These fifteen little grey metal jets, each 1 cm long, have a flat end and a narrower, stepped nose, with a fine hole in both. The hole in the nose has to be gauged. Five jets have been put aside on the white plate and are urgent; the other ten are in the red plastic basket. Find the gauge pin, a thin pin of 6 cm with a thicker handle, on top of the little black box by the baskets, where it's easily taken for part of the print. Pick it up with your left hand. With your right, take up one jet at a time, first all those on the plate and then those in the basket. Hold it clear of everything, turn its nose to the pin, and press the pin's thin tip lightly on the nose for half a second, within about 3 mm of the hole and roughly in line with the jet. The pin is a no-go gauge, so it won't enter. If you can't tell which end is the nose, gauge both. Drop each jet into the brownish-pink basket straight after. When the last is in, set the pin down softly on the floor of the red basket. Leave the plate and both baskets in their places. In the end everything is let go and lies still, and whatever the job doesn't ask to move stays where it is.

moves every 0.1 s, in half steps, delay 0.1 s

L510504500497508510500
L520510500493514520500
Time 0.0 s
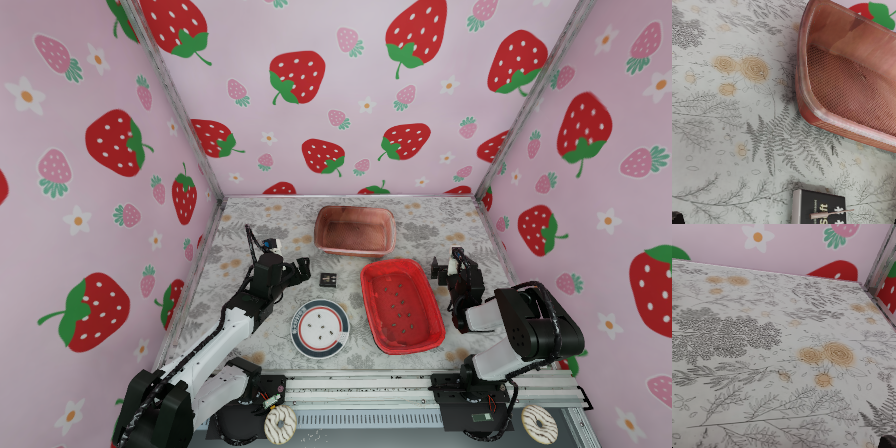C551 R597697376513524596598482491092 L468683362525554581590457501092

L536514502486532542487
L544510505482546557487
L541506509480558565485
L534514501480566570491
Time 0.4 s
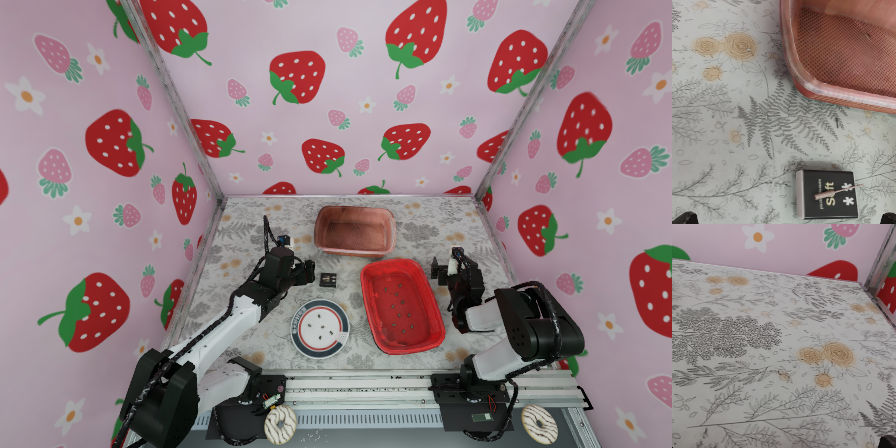C551 R597697376513524596598482491092 L474686363526565571596473489078

L529526492475574569486
L529532485472580567490
L529532482471586561486
L529532479470590555491
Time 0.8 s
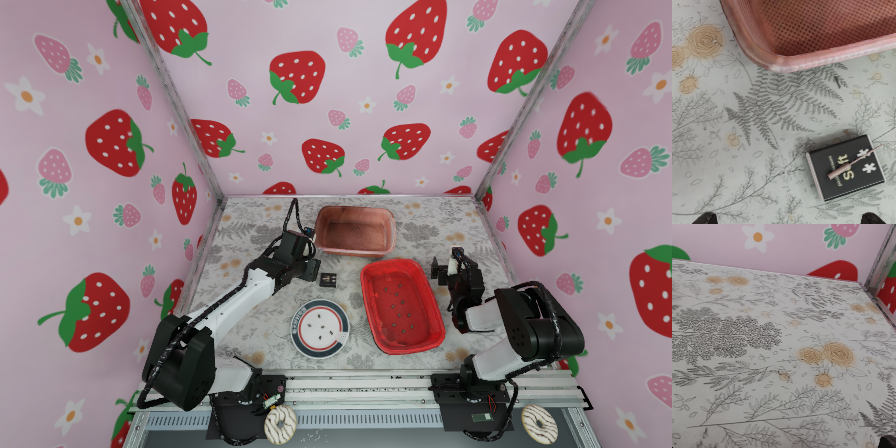C551 R597697376513524596598482491092 L480689365524580555591500459061

L528532476469594547487
L527534475467596543491
L528536473467600537486
L527538471466602532490
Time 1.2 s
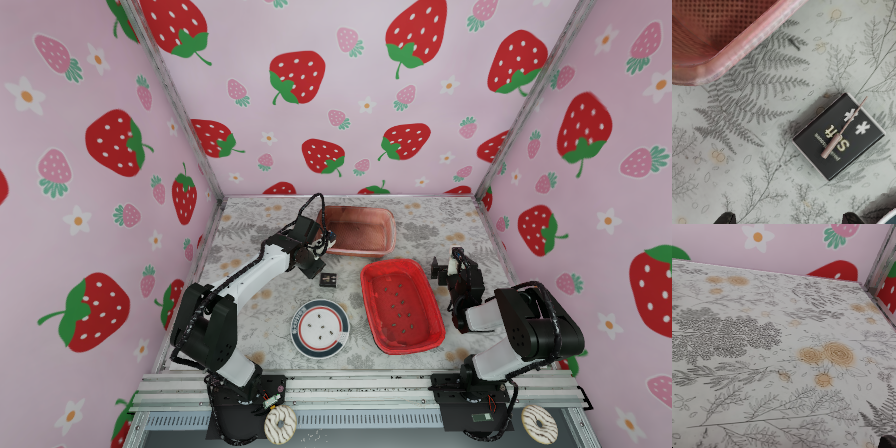C551 R597697376513524596598482491092 L485694366523592533564511424044

L524538468467594523488
L521538466469584517493
L517532465474564511493
L514526468478550506500
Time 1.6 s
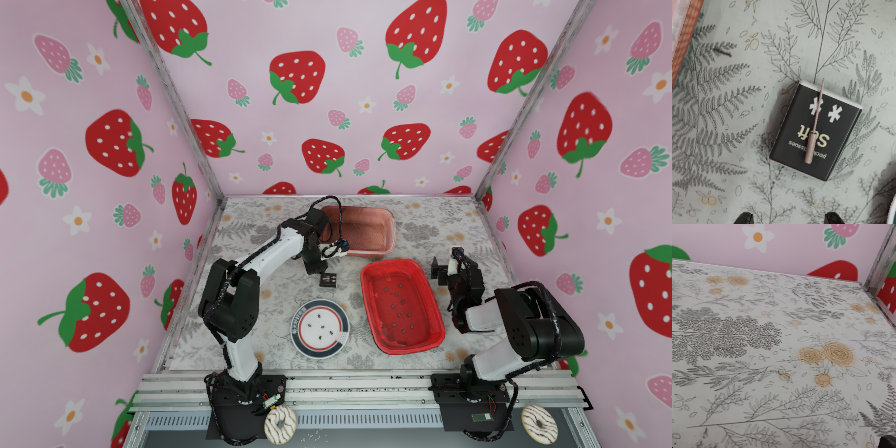C551 R597697376513524596598482491092 L489700365521597511527506404030

L512518471483532502500
L510512477487520500500
L507506480490512500500
L506504482490508500500
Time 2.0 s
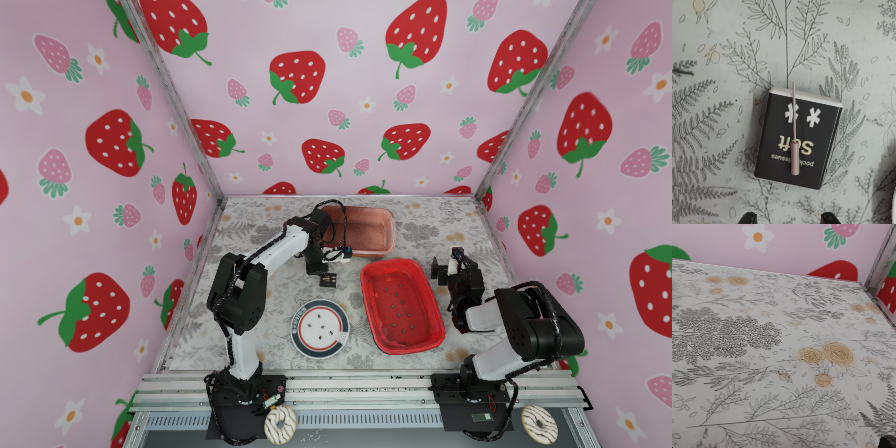C551 R597697376513524596598482491092 L490702364520598505513502401028

L506504482490506500500
L505504484490506500500
L503504482490504500500
L502504484492504501500
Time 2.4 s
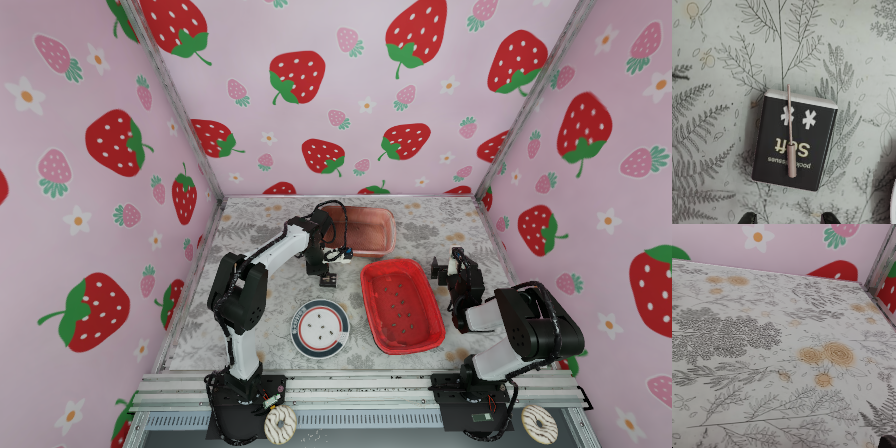C551 R597697376513524596598482491092 L490703364520598503511501401028

L501502488494502501500
L500500493
hold
hold
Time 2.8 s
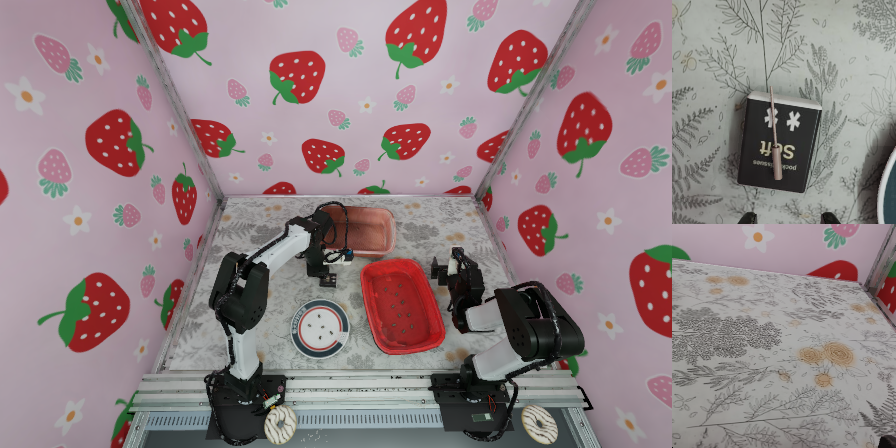C551 R597697376513524596598482491092 L491703362520598500509498400028

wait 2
L505518506501494498500
L509538512504490498500
L512552511504490498500
L511560508501490498500
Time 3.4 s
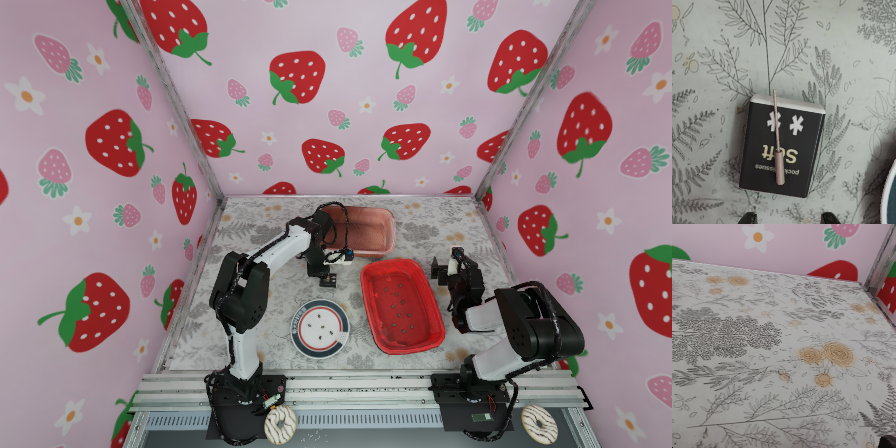C551 R597697376513524596598482491092 L491705362521598501510498401028

L510550507501492498500
L507536508504492498500
L504522505504494498500
L503514502
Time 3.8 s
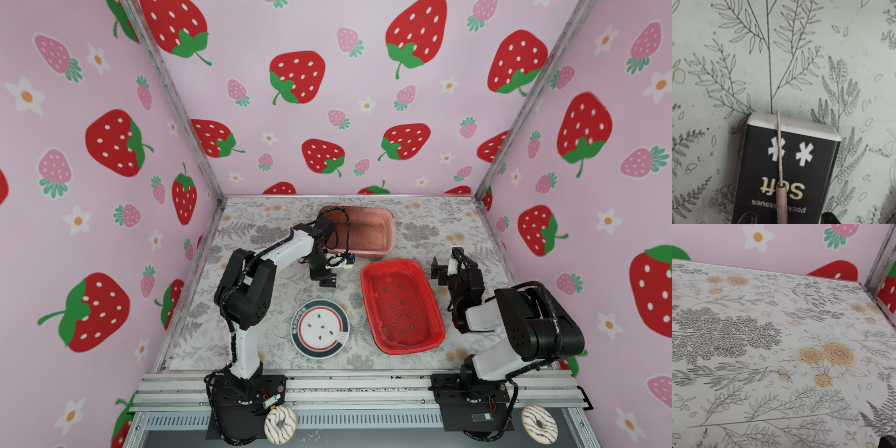C551 R597697376513524596598482491092 L493711363521598501513498401028

L502510501
L498512499
L498512499
L497512498
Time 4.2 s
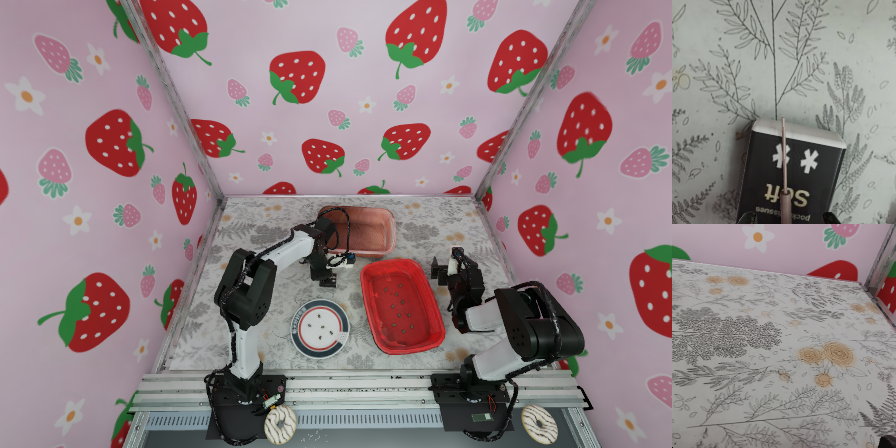C551 R597697376513524596598482491092 L493711363522598502513499401028

L497510498
L498506499
hold
hold
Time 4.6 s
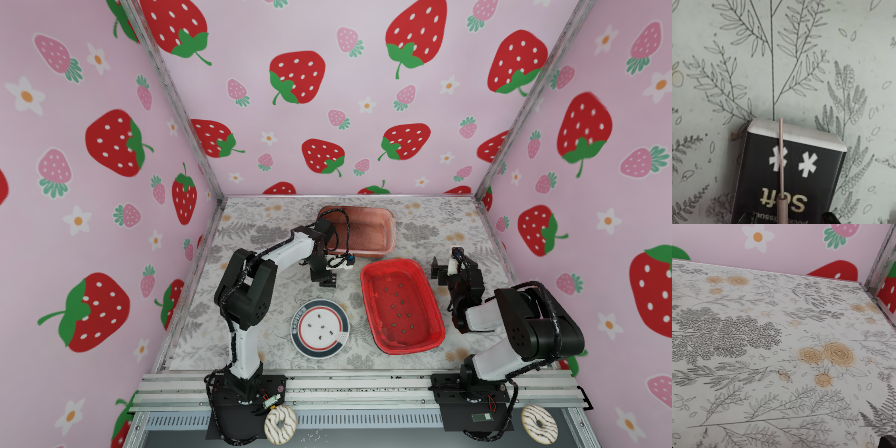C551 R597697376513524596598482491092 L493712363522598502514499401028

hold
L497504498498500503500
L497508498
L497512498
L495514496496500505500
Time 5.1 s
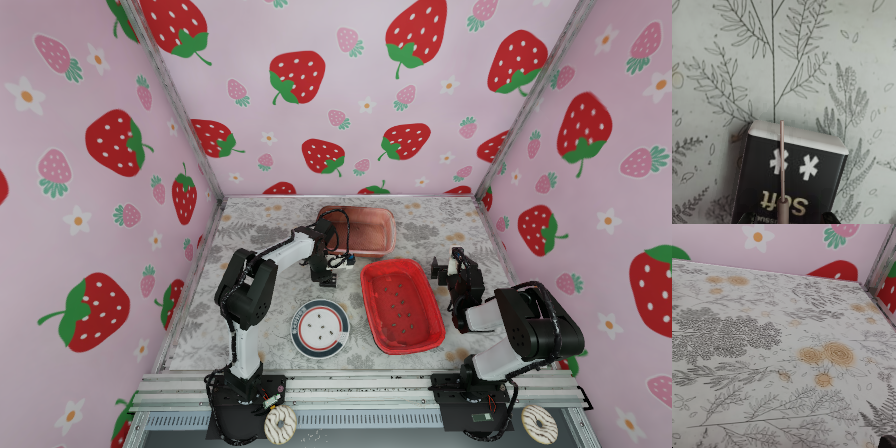C551 R597697376513524596598482491092 L493713363522598502515499401028

L495514496
L495516496496500505500
L496510499
L494510498
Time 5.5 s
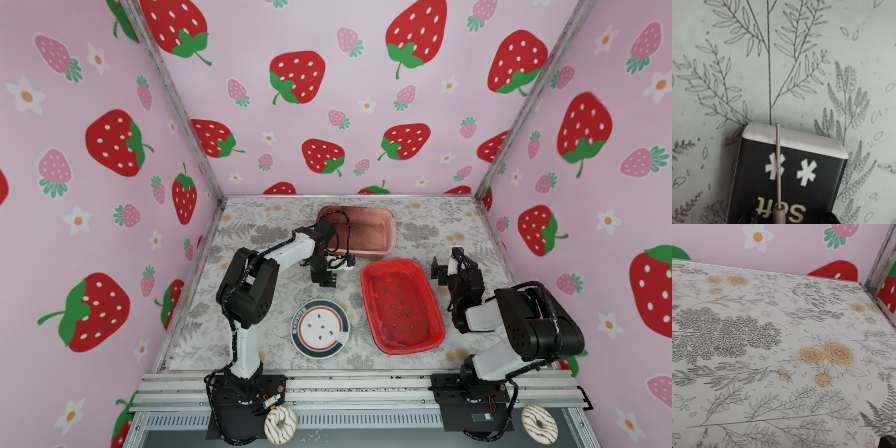C551 R597697376513524596598482491092 L493714363521598501515498401028

L496510499
L496510499
L496510499
L496510499
L496510499
L496510499
L496506499
L496504499
L496504499499500502473
L497504500499500502473
L495504496498500503490
L496504495
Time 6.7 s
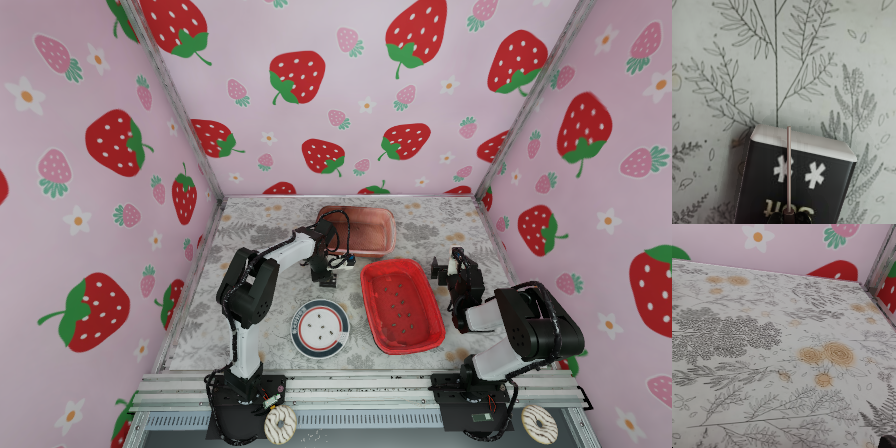C551 R597697376513524596598482491092 L493714364521598502515499401004

L495504496
L496504495
L496504495
L495502496
L495504496
L496502495
L496502495
L495502496
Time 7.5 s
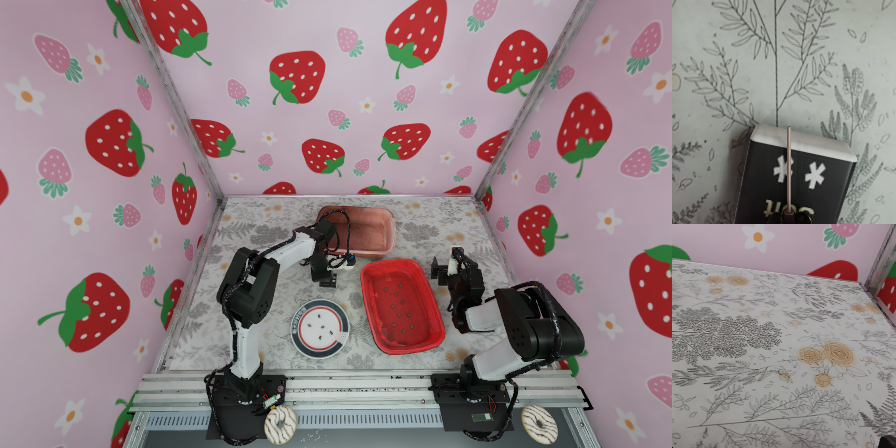C551 R597697376513524596598482491092 L493714364521598502515499401004

L496502495
L496502495
L498482503497498500497
L498460509497496500497
L503430520490480487497
L506402532486466472497
L514394541478456456497
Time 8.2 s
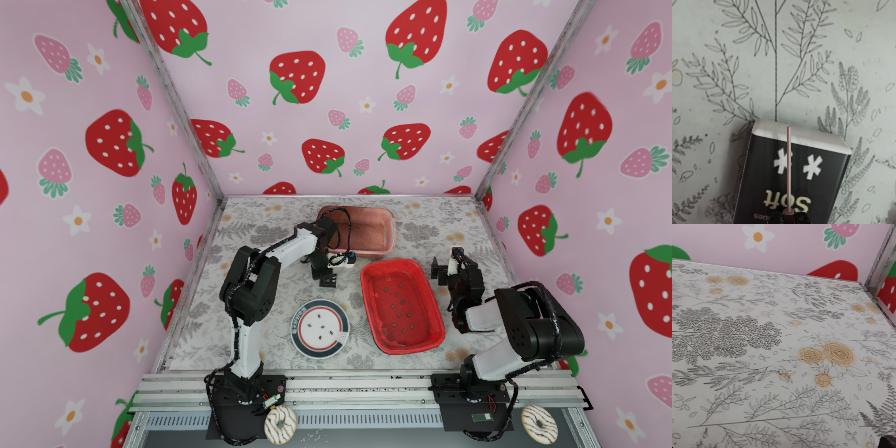C551 R597697376513524596598482491092 L493711364520598498518494402004

L514402541473450447497
L518418539464452442497
L527426538458454440497
L535430549457456437497
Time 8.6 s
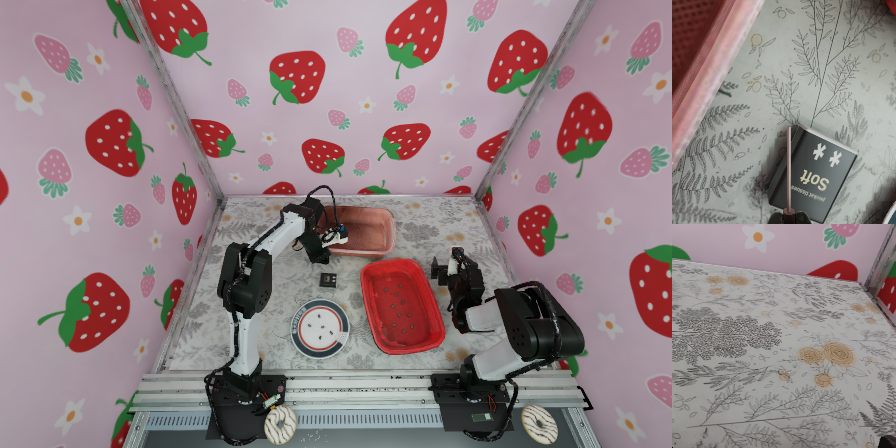C551 R597697376513524596598482491092 L493700373540591494539477411004

L536432555457458437497
L534440554461464443497
L532446554464470448497
L529452545473480457497
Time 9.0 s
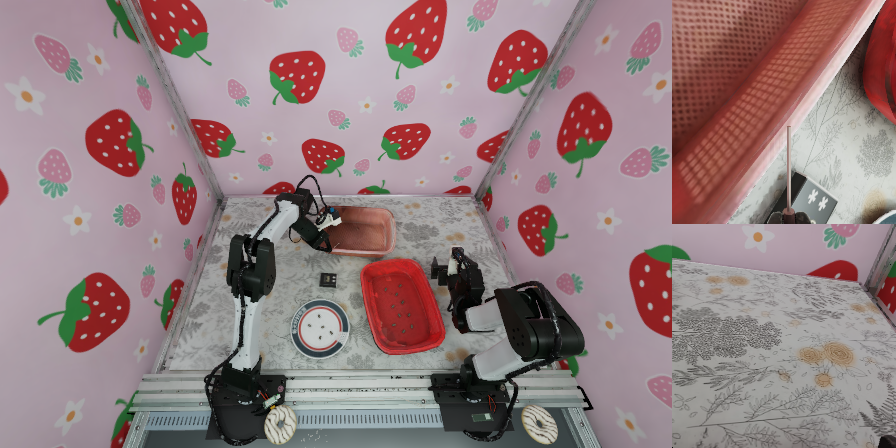C551 R597697376513524596598482491092 L496697383561578487549449429004

L525452537481486465497
L517452523491492473497
L511452516497494478497
L506452509502496481497
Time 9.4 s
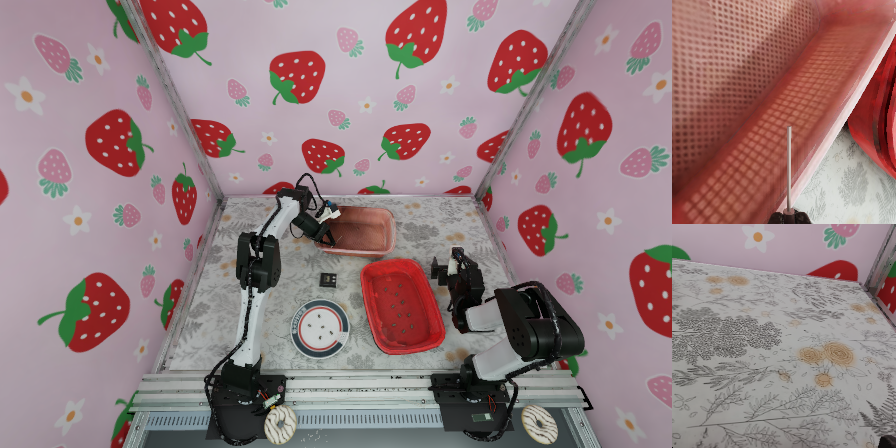C551 R597697376513524596598482491092 L499697388570570483548437439004

L503456510504496485497
L504458511504498485497
L504458511506498485497
L504460511506498485497
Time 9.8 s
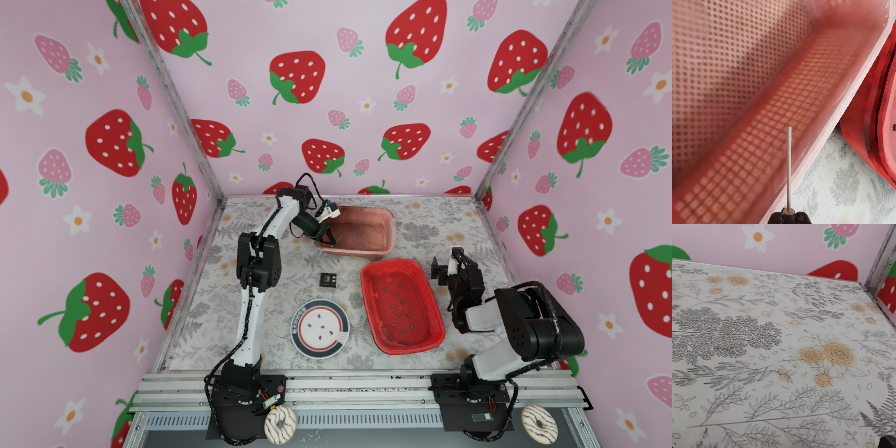C551 R597697376513524596598482491092 L500696389571568482548435441004

L502468507507498488497
L502472507507500490497
L502476504508500493497
L503478502508500496497
